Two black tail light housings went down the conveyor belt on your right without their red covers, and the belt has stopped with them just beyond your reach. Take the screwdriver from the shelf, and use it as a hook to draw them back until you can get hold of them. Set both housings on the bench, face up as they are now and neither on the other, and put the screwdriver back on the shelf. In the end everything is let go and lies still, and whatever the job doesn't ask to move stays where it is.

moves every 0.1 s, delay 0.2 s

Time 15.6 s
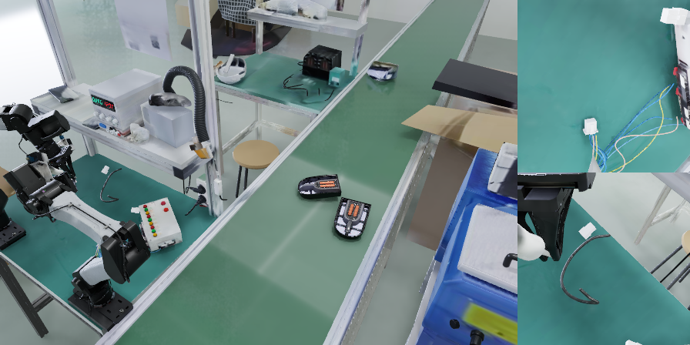C538 R353681472488536593592469524049 L340703504537593497592464512010

R487497502505498496500 L509494495492495497491
R490497502505498497500 L509494496493496497491
R491498502505499498500 L508494496494496497491
R492498502504499498500 L508494496494497497491
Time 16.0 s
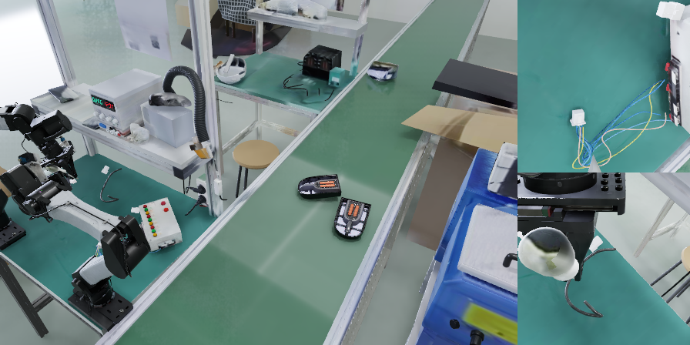C538 R349680472485532593590465527049 L342703503538592493591464519010

R492497502504499498500 L508494496494497497491
R491497502504499498500 L508494496494497497491
R494497501503500499500 L507494496496498497491
R497498501 L506493497497499497491
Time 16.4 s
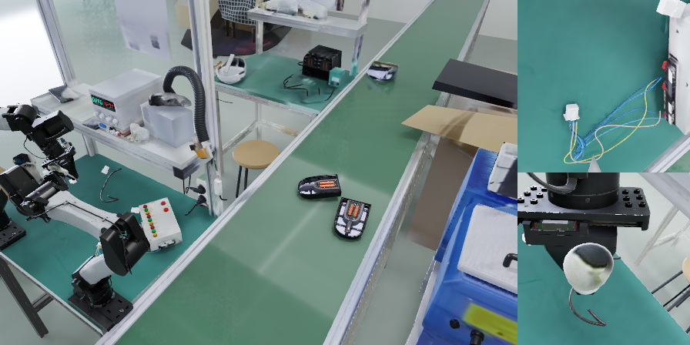C538 R346680472483531594588462529049 L343704503539592491590464524010

L504493497497500497491
R501498501 L504494497497500498491
R502498501 L504494497498500498491
R502498501 L503494498
